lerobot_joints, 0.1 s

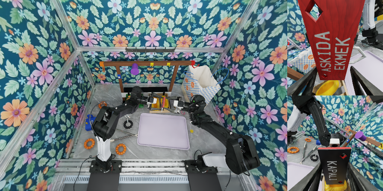R joints 15 76 44 36 -63 -28, 296 -67 305, 20 98 1, 84 -17 52, 60. L joints -28 109 71 38 72 33, 333 -51 246, -18 -98 -4, -84 18 -51, 75. Camera -127 72 901, 63 -1 -78, 0 -100 1
{"right_j1.pos": 15.5, "right_j2.pos": 76.0, "right_j3.pos": 44.0, "right_j4.pos": 36.0, "right_j5.pos": -62.7, "right_j6.pos": -28.2, "right_grip.pos": 65, "left_j1.pos": -28.0, "left_j2.pos": 109.3, "left_j3.pos": 70.5, "left_j4.pos": 38.1, "left_j5.pos": 71.8, "left_j6.pos": 32.5, "left_grip.pos": 81}

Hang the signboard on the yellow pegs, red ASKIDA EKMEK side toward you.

{"right_j1.pos": 15.5, "right_j2.pos": 76.0, "right_j3.pos": 44.0, "right_j4.pos": 36.0, "right_j5.pos": -62.7, "right_j6.pos": -28.2, "right_grip.pos": 59, "left_j1.pos": -28.3, "left_j2.pos": 109.2, "left_j3.pos": 71.7, "left_j4.pos": 37.6, "left_j5.pos": 72.0, "left_j6.pos": 32.8, "left_grip.pos": 72}
